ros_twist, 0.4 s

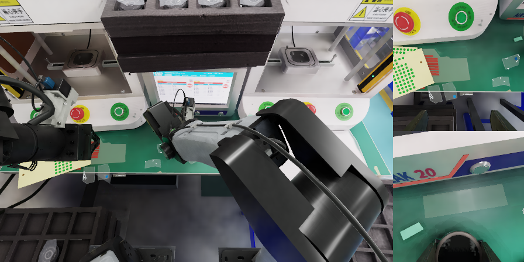R 354 37 23, 60 -9 -79, -17 -99 -2, 46. L 239 259 187, 48 0 -88, 0 -100 0, 66. Camera 55 4 548, 51 0 -86, 1 -100 0

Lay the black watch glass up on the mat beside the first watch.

right_twist: {linear: {x: 0.000, y: -0.001, z: -0.010}, angular: {x: 0.00, y: 0.00, z: -0.01}}
right_gripper: {position: 0.039}
left_twist: {linear: {x: -0.002, y: 0.001, z: -0.001}, angular: {x: 0.00, y: 0.00, z: 0.00}}
left_gripper: {position: 0.066}
